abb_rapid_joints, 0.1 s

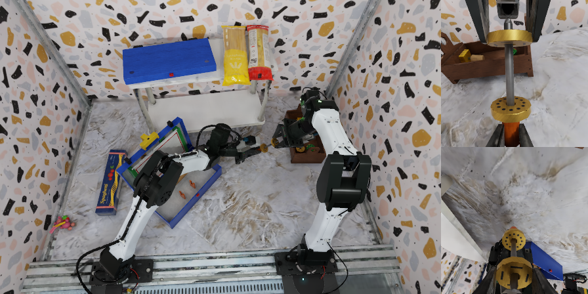R joints -4 110 96 -69 -30 79, 394 -247 143, 14 50 -86, -97 -9 -22, 36. L joints -40 143 97 23 42 27, 407 -187 70, 9 -96 -28, -98 -4 -19, 15. Camera -121 -12 949, 53 -3 -85, -5 -100 0
T_ROB_R: MoveAbsJ [-4.4,110.3,95.8,-68.9,-30.4,78.8], vmax, fine, tool0;
T_ROB_R: g_MoveTo 36.3;
T_ROB_L: MoveAbsJ [-39.9,142.7,96.8,22.9,42.2,27.2], vmax, fine, tool0;
T_ROB_L: g_MoveTo 15.4;

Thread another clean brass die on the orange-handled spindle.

T_ROB_R: MoveAbsJ [-2.9,110.0,93.2,-64.4,-29.7,80.6], vmax, fine, tool0;
T_ROB_R: g_MoveTo 0.0;
T_ROB_L: g_MoveTo 0.0;
